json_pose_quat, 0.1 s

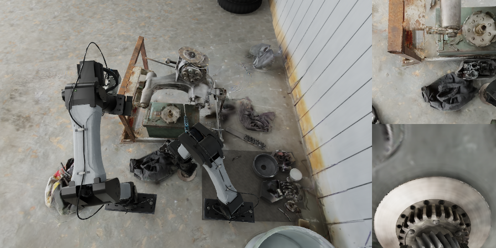R 206 -17 55, 0 -6 -100, -47 -88 5, 40. L 280 252 514, 48 -2 -88, -2 -100 1, 92. Camera -126 -18 1110, 51 2 -86, 8 -100 2
{"right": {"position": [0.206, -0.017, 0.055], "rotation": [0.029, 0.970, -0.242, 0.010], "gripper": 0.040}, "left": {"position": [0.280, 0.252, 0.514], "rotation": [0.006, 0.968, -0.009, 0.249], "gripper": 0.092}}

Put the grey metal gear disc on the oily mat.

{"right": {"position": [0.205, -0.027, 0.086], "rotation": [0.026, 0.970, -0.241, 0.007], "gripper": 0.025}}
